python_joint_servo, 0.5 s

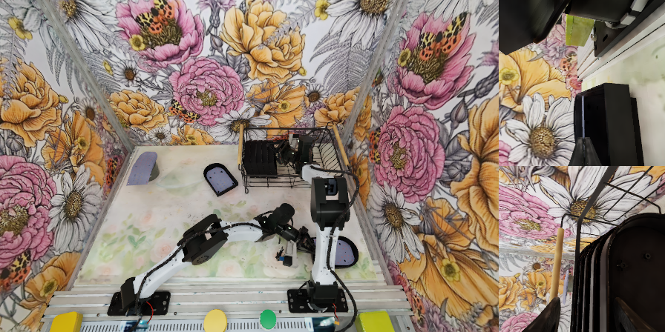R joints 0 125 87 18 -47 62, 580 -181 163, 64 73 -23, 3 -32 -95, 53. L joints -63 152 110 20 58 102, 152 -320 54, -54 -82 -20, 0 24 -97, 2. Camera -125 -78 890, 64 0 -77, -1 -100 -1
right.servo_j([0.005, 2.176, 1.525, 0.321, -0.828, 1.086])
right.gripper.move(0.053)
left.servo_j([-1.105, 2.654, 1.927, 0.341, 1.012, 1.777])
left.gripper.move(0.002)

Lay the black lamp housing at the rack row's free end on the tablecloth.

right.servo_j([0.005, 2.201, 1.527, 0.332, -0.797, 1.103])
right.gripper.move(0.054)
left.servo_j([-1.105, 2.652, 1.928, 0.343, 1.001, 1.761])
left.gripper.move(0.000)
